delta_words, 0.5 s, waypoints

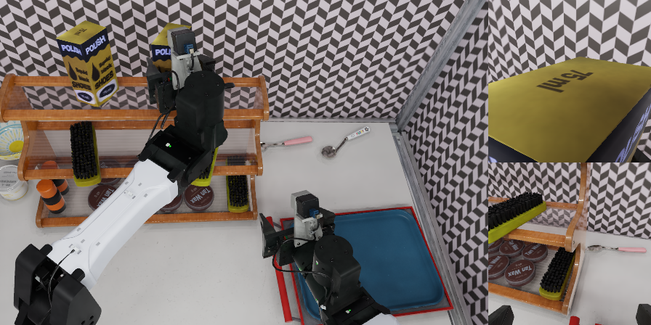R 141 710 363, -31 27 91, 95 0 33, 92. L -86 522 564, -41 1 91, 91 2 41, 72. Camera 895, 7 83 56, 100 -9 0

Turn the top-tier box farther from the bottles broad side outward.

R down 1 tipnear 1 open 1 L right 4 up 18 cw 6 close 8
